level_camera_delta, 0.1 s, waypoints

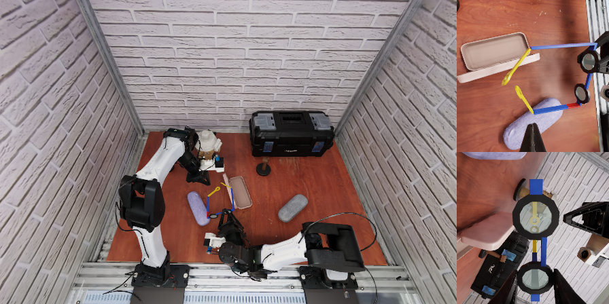R 9 758 304, -22 13 97, -50 -87 1, 37. L -72 722 419, 49 85 -19, -4 -20 -98, 0. Camera 900, 1 78 62, 100 -2 0

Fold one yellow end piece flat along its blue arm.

R499500500500500500485 L510515520500499501500
